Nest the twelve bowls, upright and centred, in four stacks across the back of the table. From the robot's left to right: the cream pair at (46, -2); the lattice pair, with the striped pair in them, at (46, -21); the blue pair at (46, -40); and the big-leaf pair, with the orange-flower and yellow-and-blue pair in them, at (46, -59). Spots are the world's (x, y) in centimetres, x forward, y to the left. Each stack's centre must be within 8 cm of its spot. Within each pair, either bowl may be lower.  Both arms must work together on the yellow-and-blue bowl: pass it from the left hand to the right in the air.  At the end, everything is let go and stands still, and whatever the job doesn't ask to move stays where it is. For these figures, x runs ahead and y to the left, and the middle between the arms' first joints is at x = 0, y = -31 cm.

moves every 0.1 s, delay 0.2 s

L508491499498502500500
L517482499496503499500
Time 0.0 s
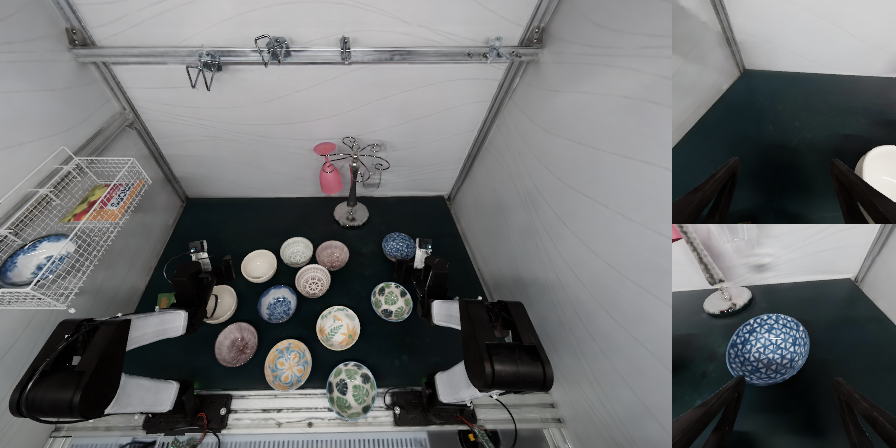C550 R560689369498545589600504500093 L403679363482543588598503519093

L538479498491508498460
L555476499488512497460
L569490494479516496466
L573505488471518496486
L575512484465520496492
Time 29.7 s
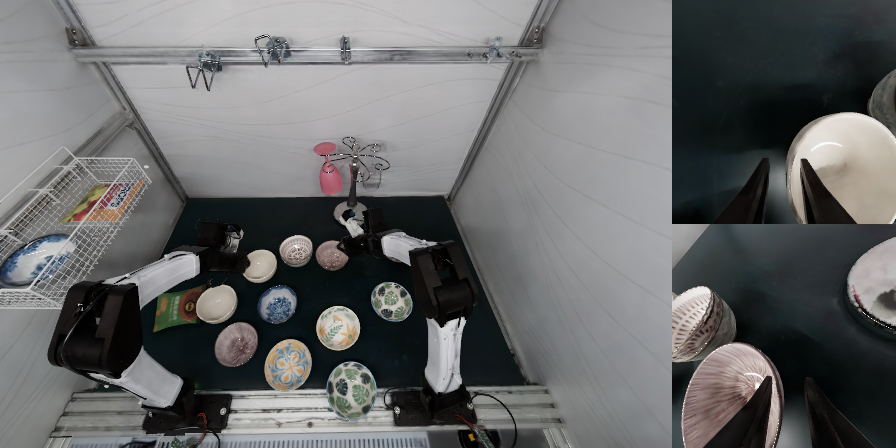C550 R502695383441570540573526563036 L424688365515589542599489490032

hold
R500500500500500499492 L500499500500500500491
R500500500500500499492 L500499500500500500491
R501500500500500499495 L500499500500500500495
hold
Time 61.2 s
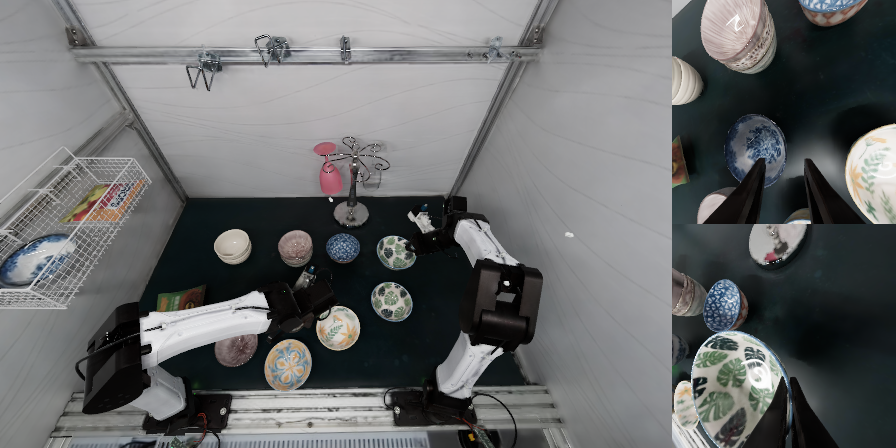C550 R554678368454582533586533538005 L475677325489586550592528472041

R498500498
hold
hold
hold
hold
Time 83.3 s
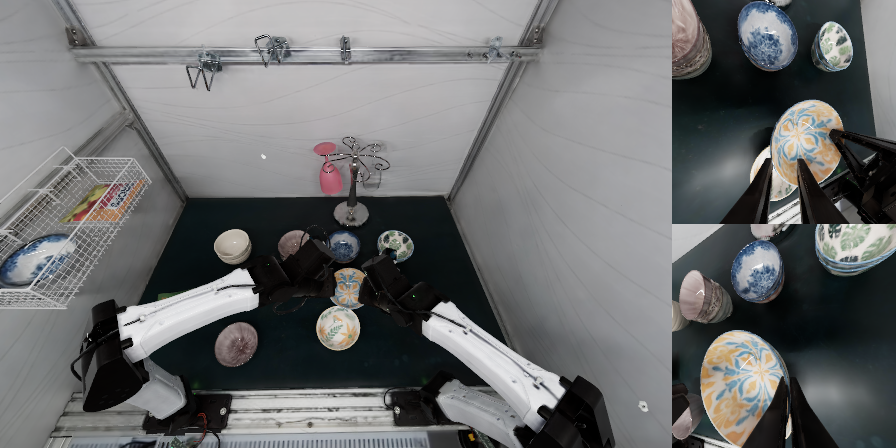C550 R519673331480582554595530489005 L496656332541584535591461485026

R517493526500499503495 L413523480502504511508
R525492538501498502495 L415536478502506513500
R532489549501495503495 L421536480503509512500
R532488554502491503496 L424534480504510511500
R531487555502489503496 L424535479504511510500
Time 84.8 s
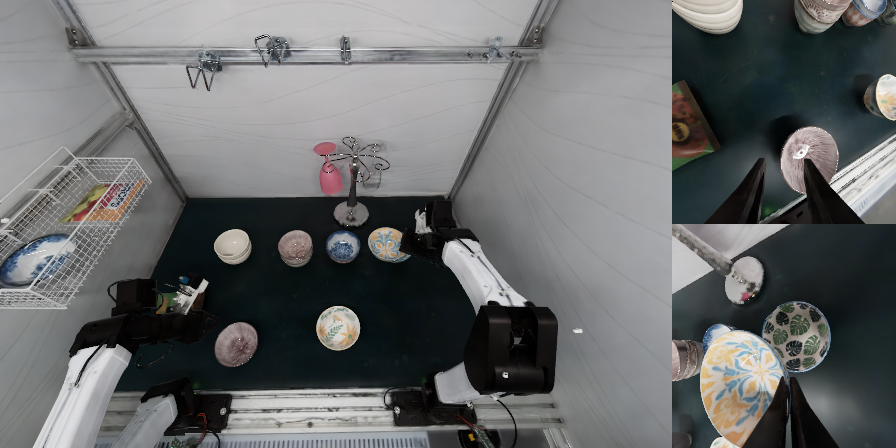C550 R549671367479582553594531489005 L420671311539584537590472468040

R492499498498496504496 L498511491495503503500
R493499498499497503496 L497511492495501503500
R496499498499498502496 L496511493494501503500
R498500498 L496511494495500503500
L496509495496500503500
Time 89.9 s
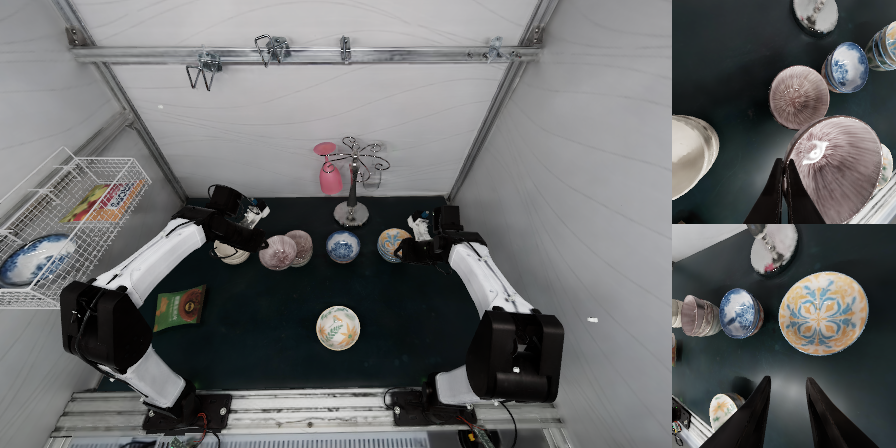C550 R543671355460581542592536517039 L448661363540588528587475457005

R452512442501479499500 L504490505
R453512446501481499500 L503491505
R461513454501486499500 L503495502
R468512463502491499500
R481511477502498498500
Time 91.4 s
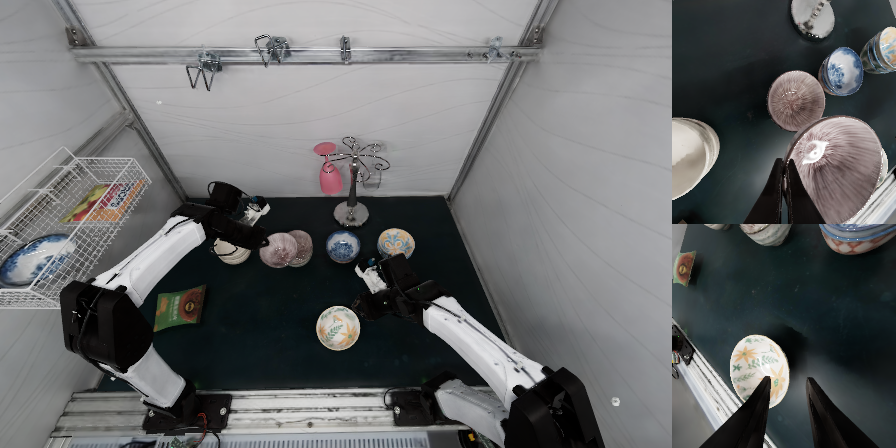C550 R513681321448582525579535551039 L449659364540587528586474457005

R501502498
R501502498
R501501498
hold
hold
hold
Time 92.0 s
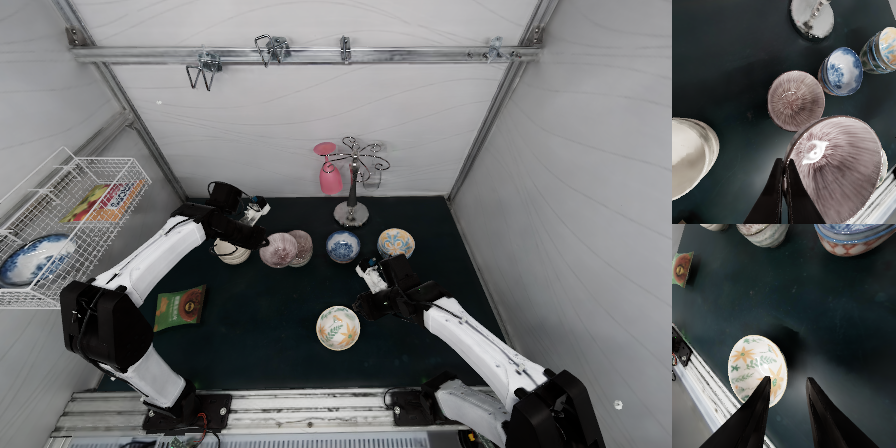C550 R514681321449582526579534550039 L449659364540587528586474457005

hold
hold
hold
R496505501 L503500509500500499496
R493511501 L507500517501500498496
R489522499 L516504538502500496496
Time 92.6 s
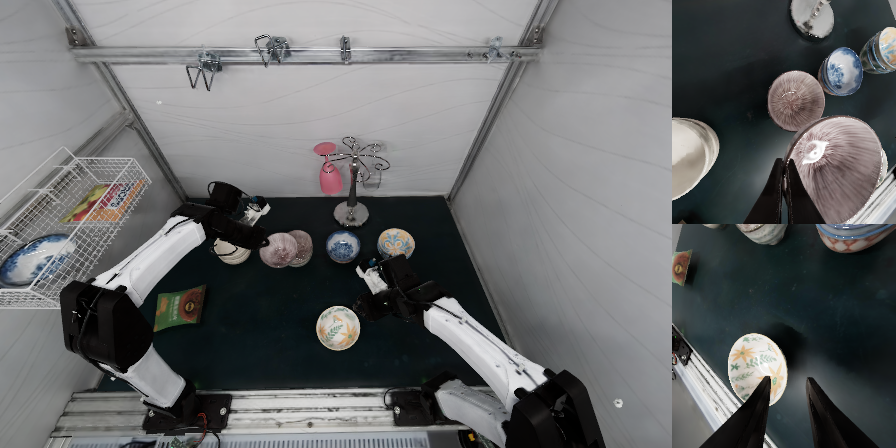C550 R514682321449582525580534550039 L449659364541587528586474457005

R487530499 L524510552502500494496
R488529501 L524523550502500494496
R489523504503502501500 L519533540502500495496
R490514508504502502500 L511534521501500497496
R492510509505502502500 L506528513502500497496
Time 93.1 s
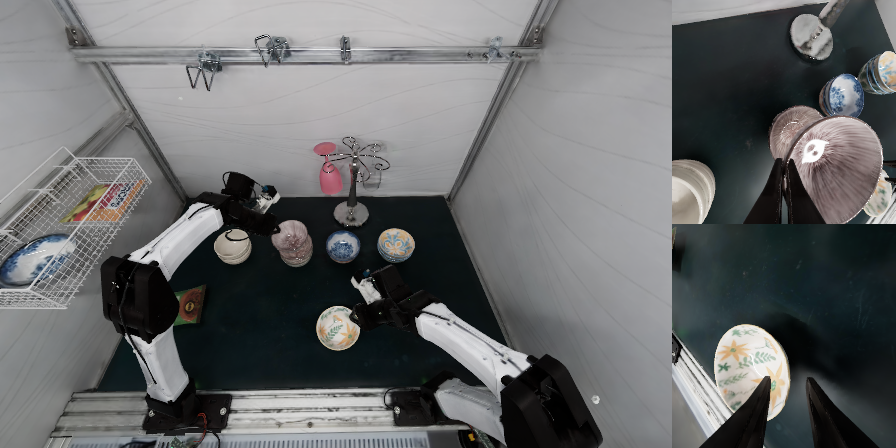C550 R511691317450584521579535550039 L455663380545585529585471456005

R494505509504502501461 L504521507503500498496
R495502507503501501461 L503520503
R496501506502501501483 L502515502
R497501506 L501510502
R497501506 L501508501
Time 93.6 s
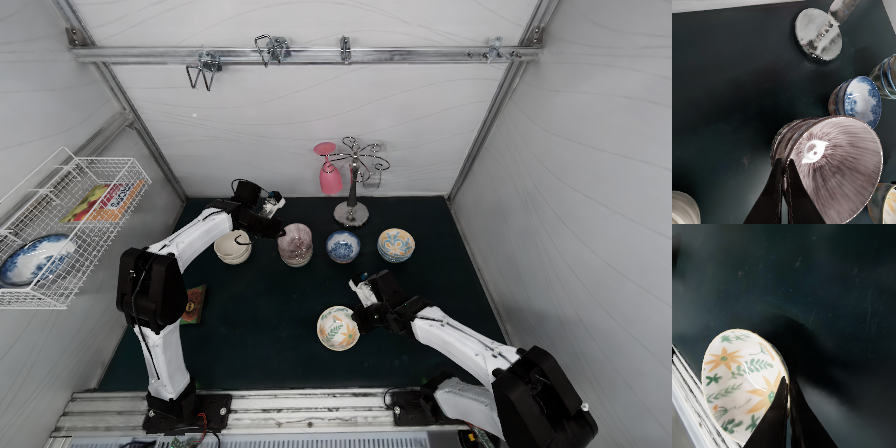C550 R510695317449583524580535550004 L457672384546583530584469456005

R497501506 L501509500
R499492509 L500510499
R502484512 L500510498
R513470528 L500509498
R524455542502501501497 L500506499
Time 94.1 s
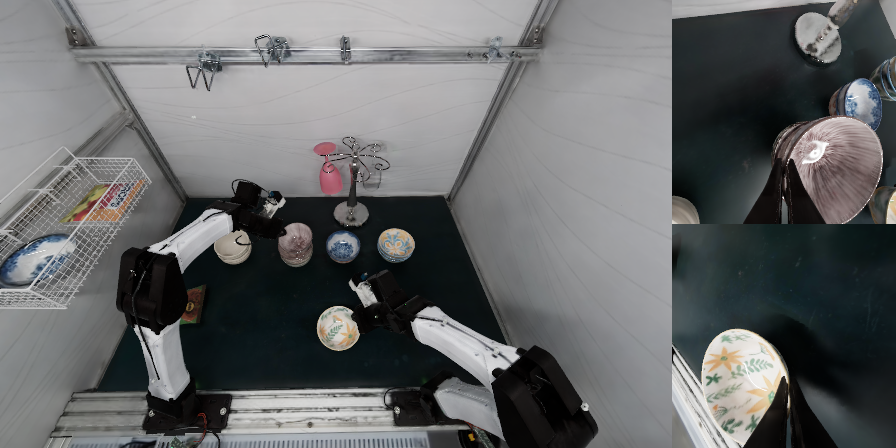C550 R510695318449583523580535550004 L457672384547583532584470455005

R533447555503501502497 L500503500
R537448554502499503497
R540458550499498503497
R541464547497498503497
R541468548497497503497
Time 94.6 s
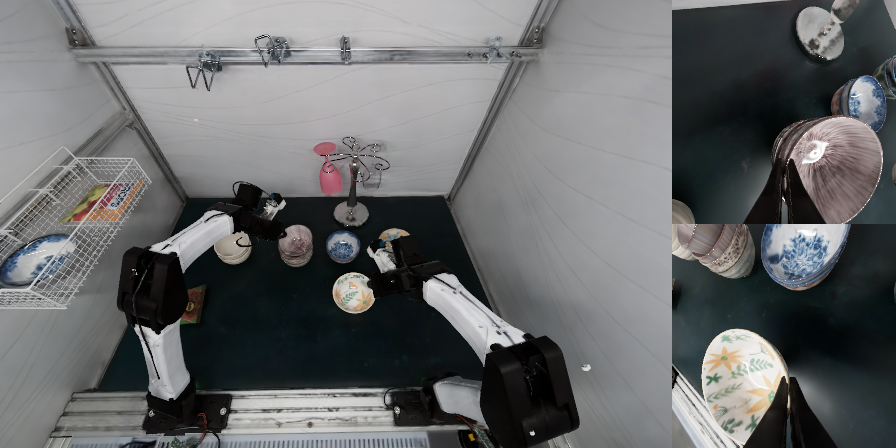C550 R524680340454583532585531542004 L457674384547583531584469456005

R540470549498498504497
R535476543499497505497
R529481536499497505497
R517486522498496505497
R509488514498496506497
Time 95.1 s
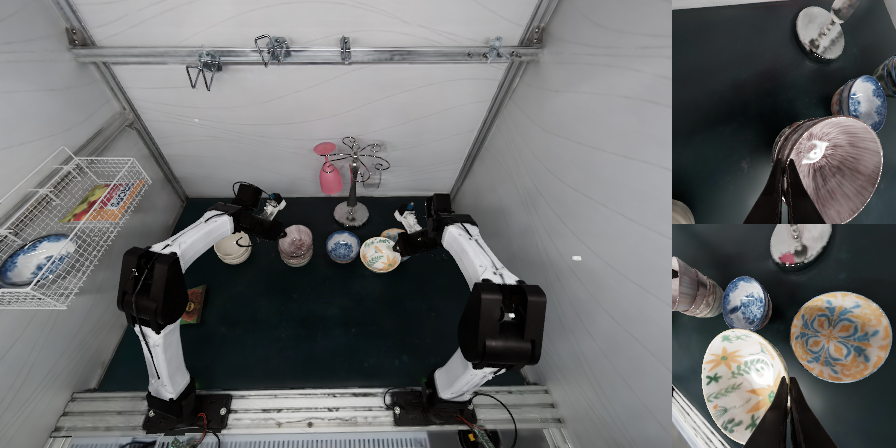C550 R544671364457584534588530537004 L457674384547583531584469456005

R500489504499496506497
R496489498499496506497
R495489496500497506497
R494489497500497506497
R495489499500498506497
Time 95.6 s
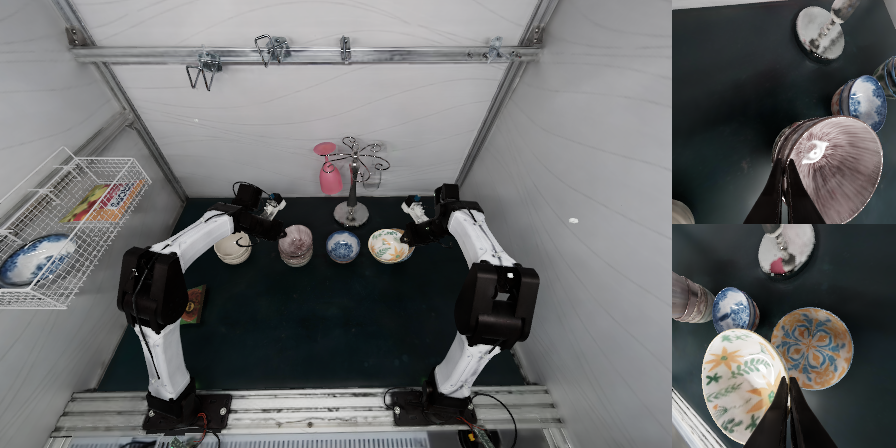C550 R549671370457584532588531537004 L457674384547583531584469456005

R495489499500498506497
R496490499501498505497
R496494499500499504497
R497498498
R498499499
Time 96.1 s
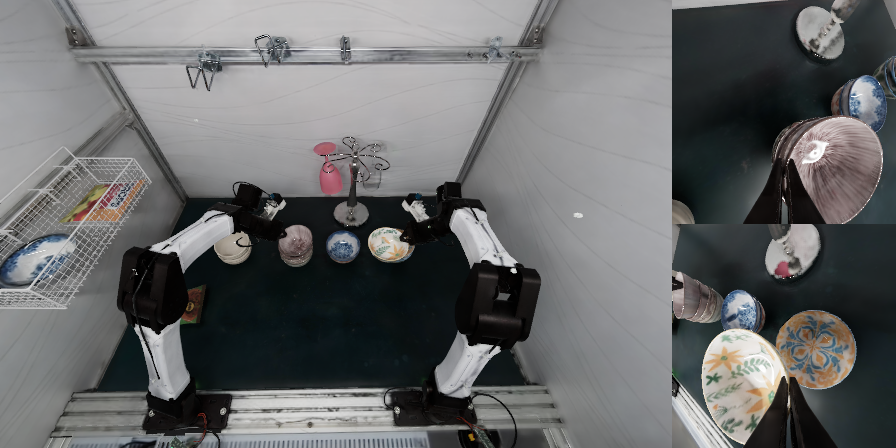C550 R548668370453582532586534539004 L457674384547583531584469456005

hold
hold
hold
R506500508 L500501500500500500523
R512500514 L500500500500500500523
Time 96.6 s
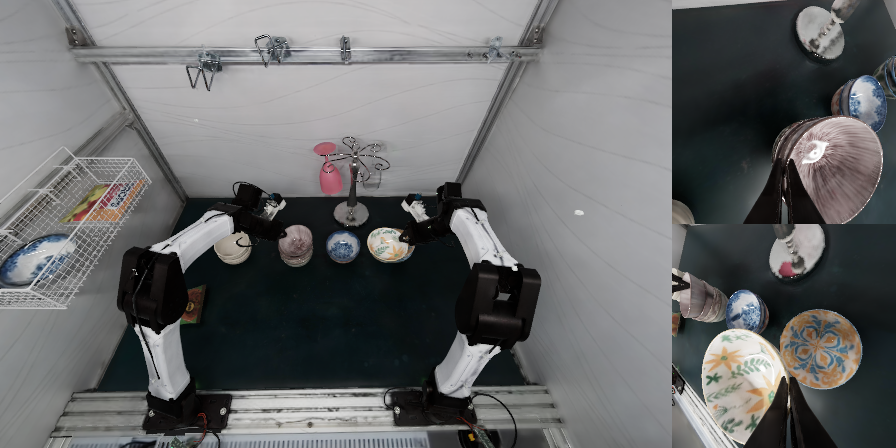C550 R547668369451582531585536539004 L457674384547583531584469456005

R525504529497500500497 L498487501500500500517
R534509539494500501497 L494474501
R532521535494499501497 L487458494501500504500
R524532521493498501497 L481448486503500507500
R509533502493498501497 L475460458508501514514
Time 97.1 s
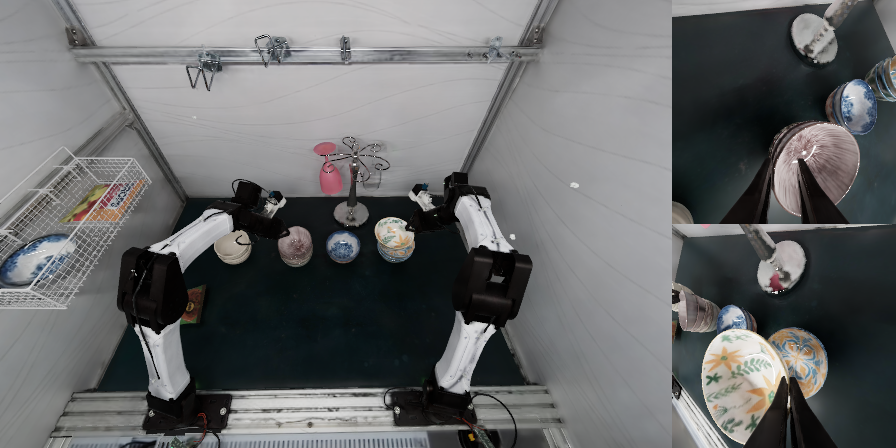C550 R556668382452581532585536538004 L458670385549581532583468455026

R501529497495497501497 L469466437515502521514
R497520497 L469476433518502523507
R497518497 L474481447520503522500
R497516498 L479495472517501517531
R497513498 L480510484511499513531
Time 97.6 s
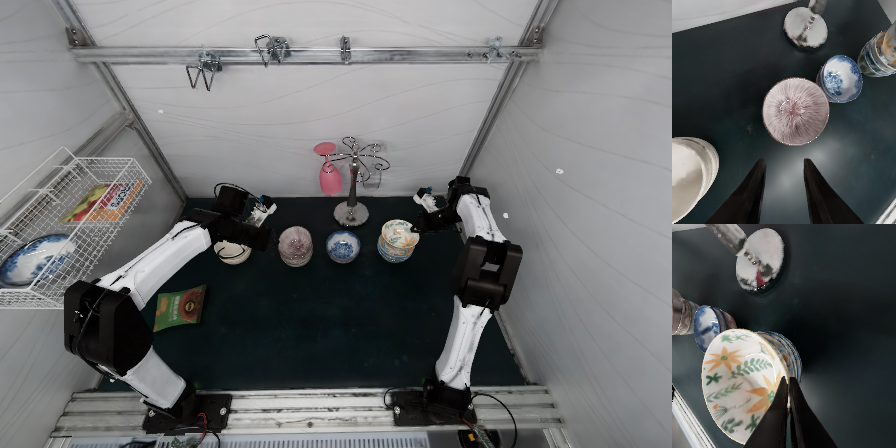C550 R561677386451583528585538536004 L452659365540584538584483449040

R497510498 L483509496507498510517
R497510497 L487501502506498508500
R497510496 L491491505507499506500
R498509496 L492491504506499505500
R498505498 L492492502505499505500
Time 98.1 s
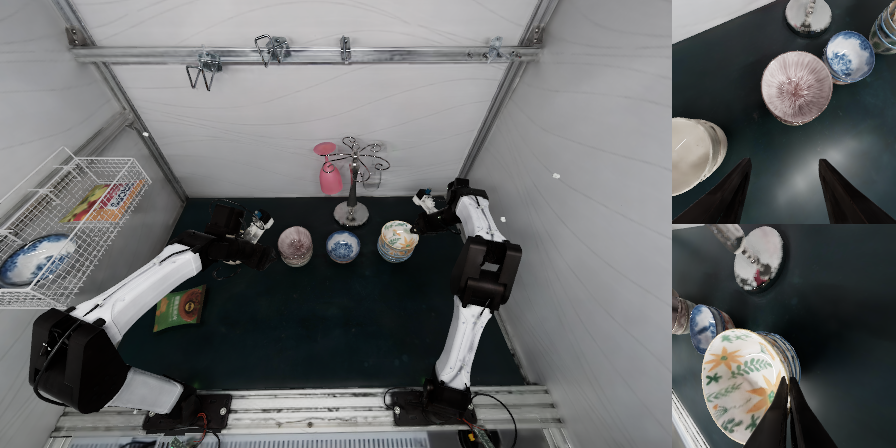C550 R561679386451583528585538537004 L449663358533584543585494447070

R498502499 L492493501504499505500
R499500500500500500524 L493493500504499504500
R499500500500500500524 L495495499502499503500
R499500499500500500517 L497498499
R501501499 L498502499
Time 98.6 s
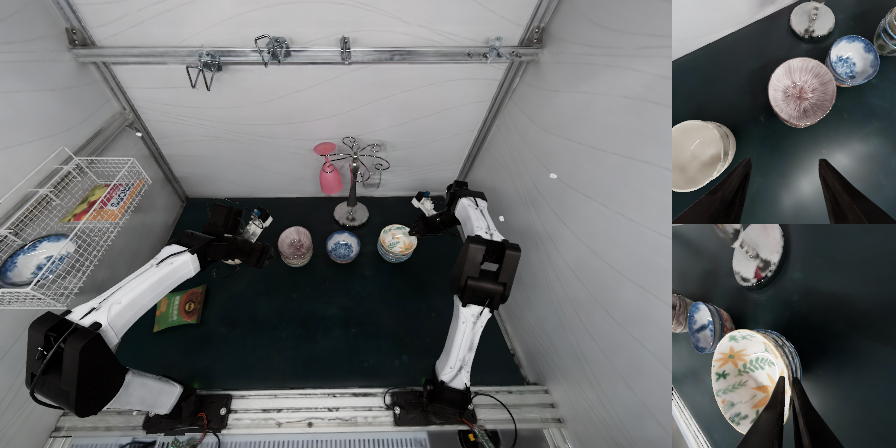C550 R561681385450582526584540537018 L448661358530583548585500448070

R505485500 L499503499
R508468501 L500503499
R511454491504504494500 L500503498
R512453476506508490500 L500502498
R507468451510516483513 L500502499
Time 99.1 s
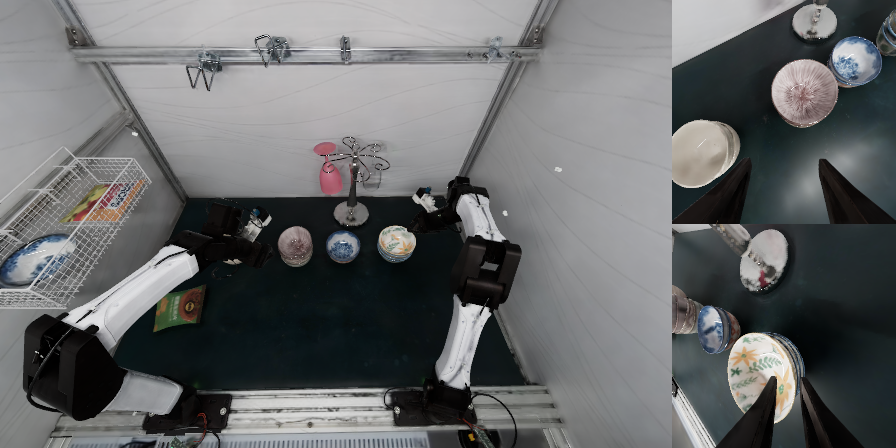C550 R561675387449581528584539538027 L447660359528583549585501448070

R506470443518522475513
R506474449524524472507
R508474468527523472500
R514487489523519478532
R518501497516517484532
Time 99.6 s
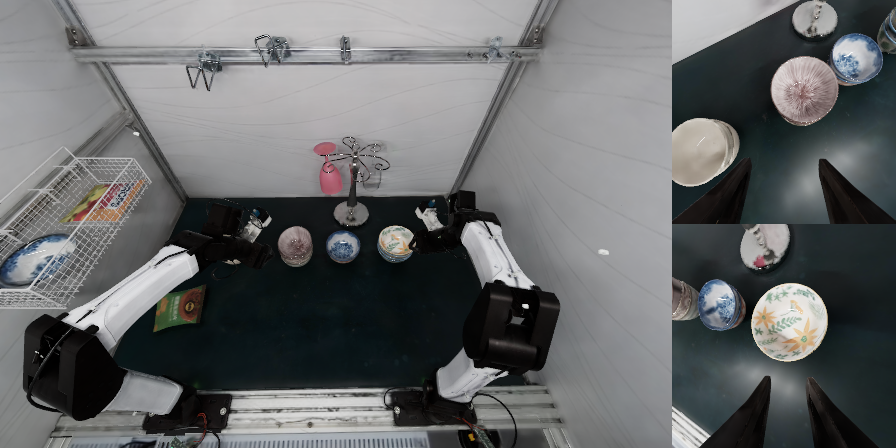C550 R557668362470586542594519529039 L447660358528583548585501448070

R519502506511513489516
R516497509508510492500
R514487511508507494500
R511485510508506495500
R510487507507505496500
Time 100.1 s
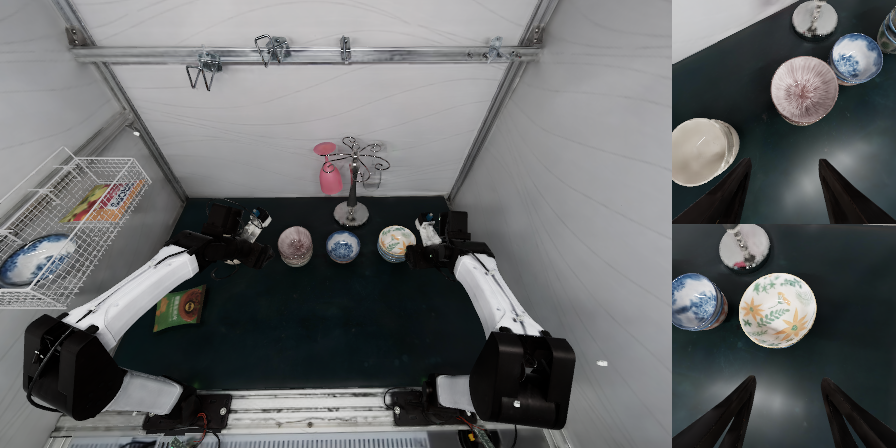C550 R559671358487583554598503519071 L447660358528583548585501448070

R509488506506504496500
R507490505505503497500
R505495503502502498500
R503498501
R502499500
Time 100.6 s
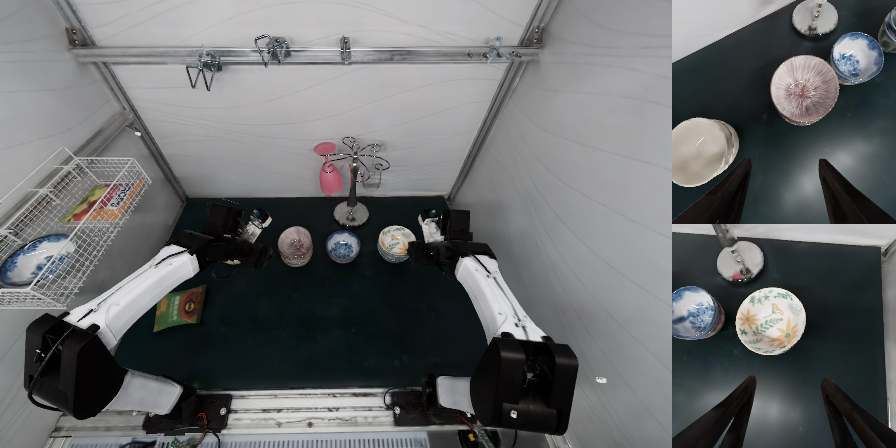C550 R561668360490580559599500516071 L447661358528584547585501448070

hold
hold
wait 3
L508500505502497500460
L516499509503494501460
L535497520507482502475
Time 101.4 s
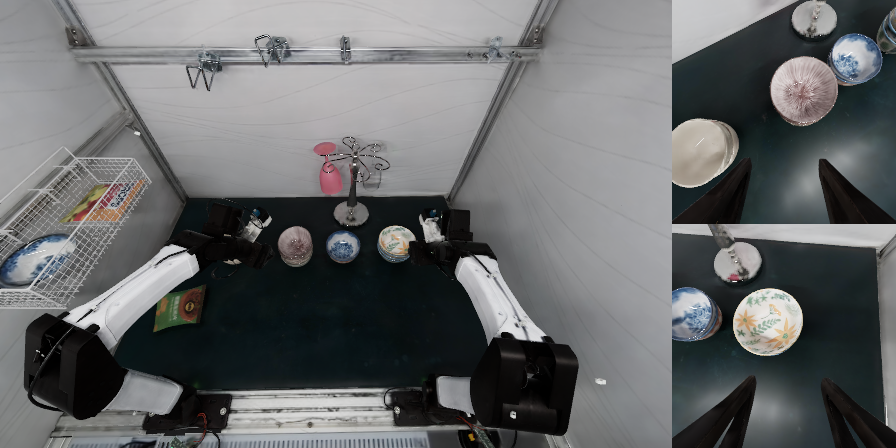C550 R561668360492580559599499516071 L448660358528583548585501448061

L547493531512471504500
L553491540516460504500
L549489544519453505500
L536489544519452504500
L525489539518455504500
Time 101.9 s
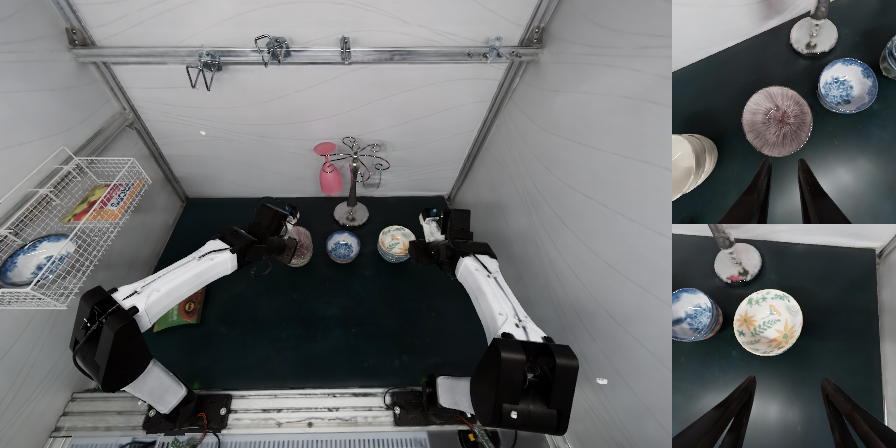C550 R561668360492580559599499516071 L470661365516581557593508463028

L508492526513465504500
L498495516508474505500
L486498506504482506500
L484499501503488506500
L484502498502492506500
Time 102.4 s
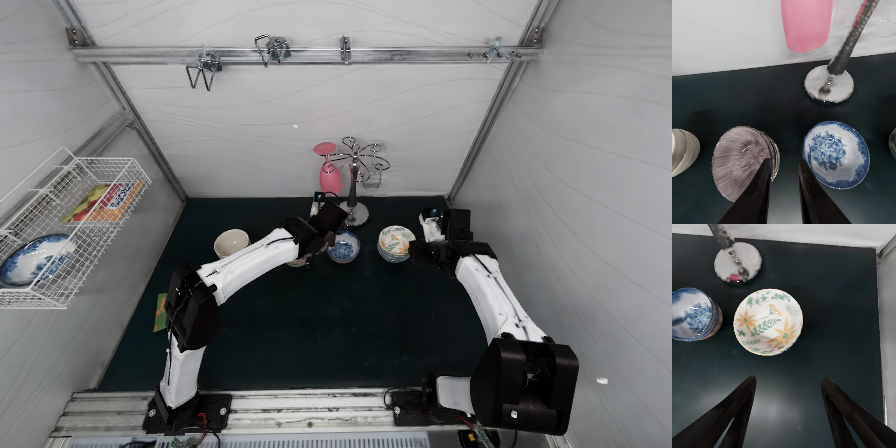C550 R561668360492580559599499516071 L487659379491571570599511501028

L486503499501494505500
L488503499501495505500
L489502499501495504500
L492503499501496504500
L494503500500498503500
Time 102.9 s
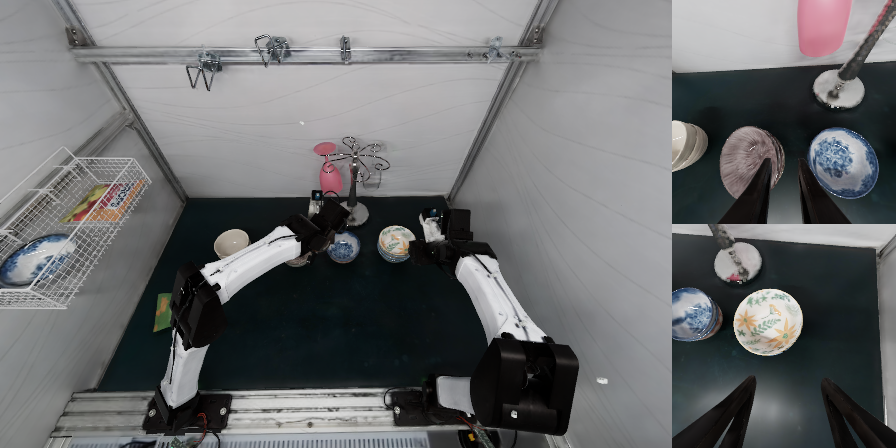C550 R561668360492580559599499516071 L485658379485570570599513508028

L496503500
L499504500
L500504499
L501504499
L500503499
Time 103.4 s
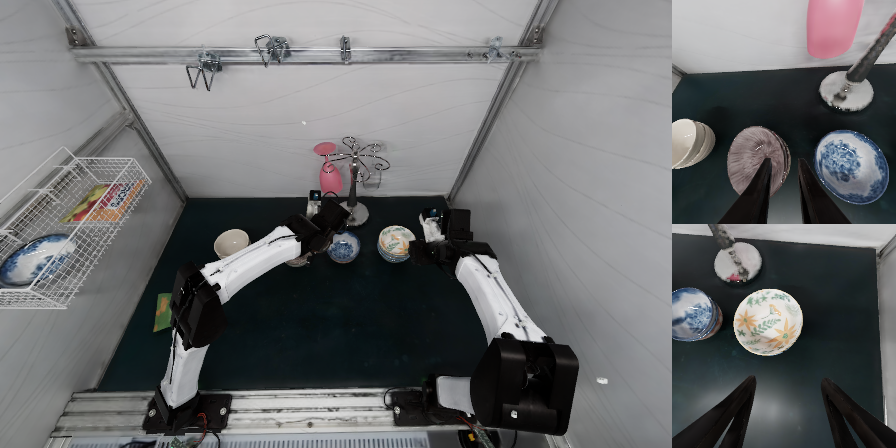C550 R561668360492580559599499516071 L483658379482568571598515511028

L500503499
L500502500
hold
hold
hold
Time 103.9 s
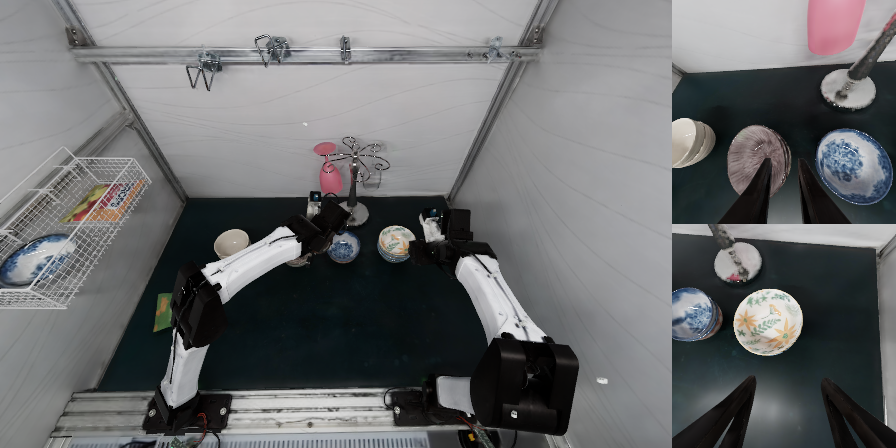C550 R561668360492580559599499516071 L483659379481569570598516510028

L499502499502500499500
L498504498503500498500
L497516500505500497500
L497517504508500494500
L500507508510500492500
L503494511510500491500
L506482513511500491500
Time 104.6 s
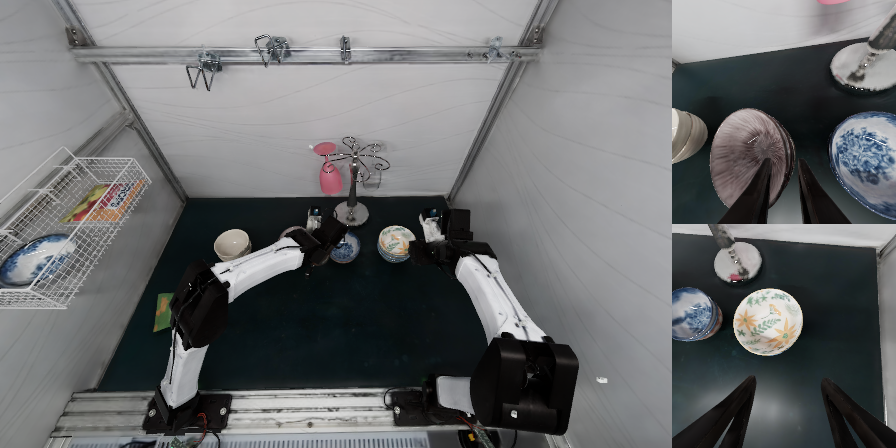C550 R561668360492580559599499516071 L480674376478571567597521509028

L504483511509500492500
L501486508507500494500
L500488506505500495500
L500487505504500495500
L500488504503500495500
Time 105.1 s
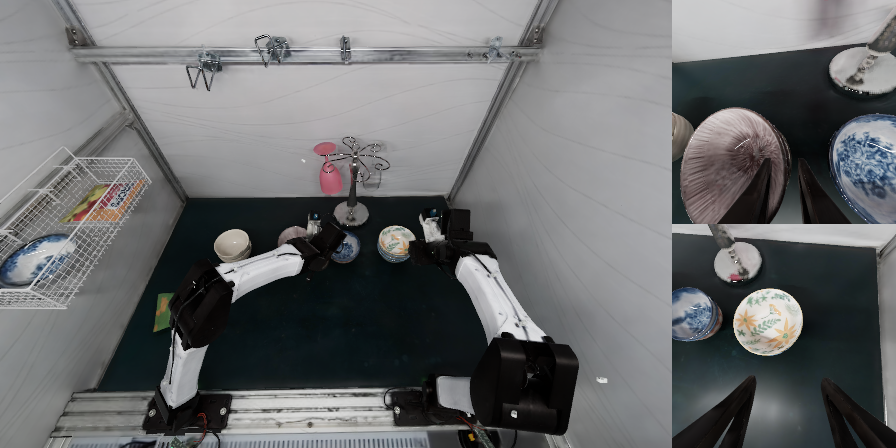C550 R561668360492580559599499516071 L481677378481567572598517511028

L500487504503501495500
L500487503502501495500
L500487503502501496500
L500487503502501496500
L501487502502501496500
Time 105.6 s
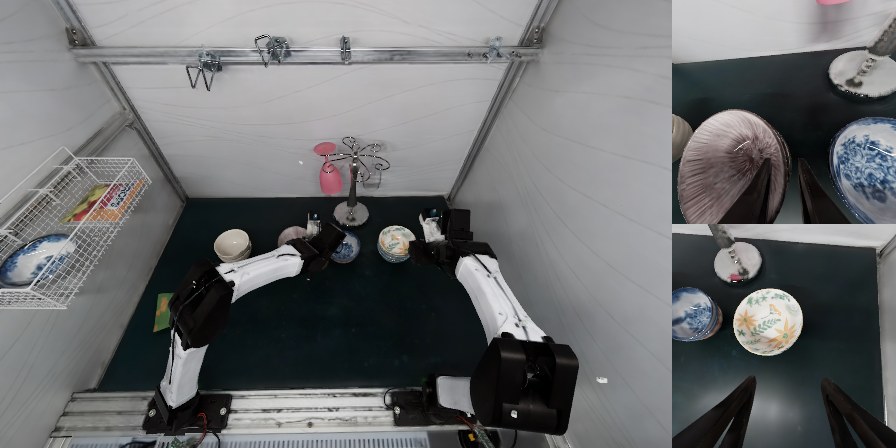C550 R561668360492580559599499516071 L481677379481566573598516511028

L501488502502500497492
L502488502502500497492
L502492502
L501495502
L501497501
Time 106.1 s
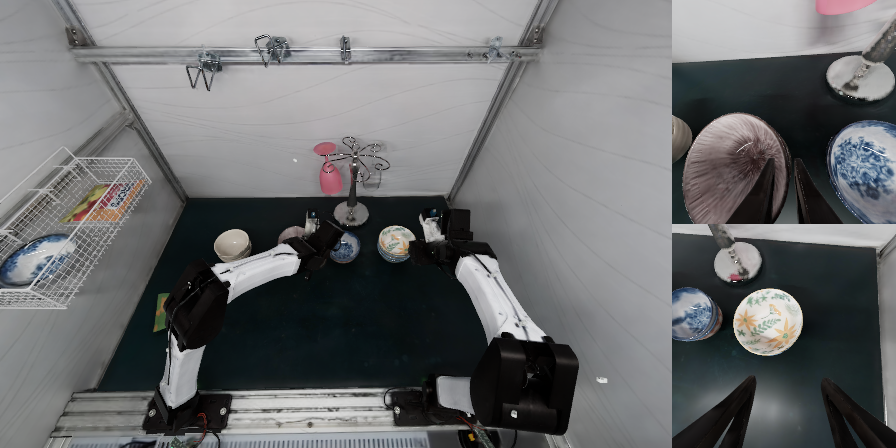C550 R561668360492580559599499516071 L481675379484566573599513510021

L501497501
L501497501501500500494
L501497501501500500494
L501497501
L501497501
L500498501
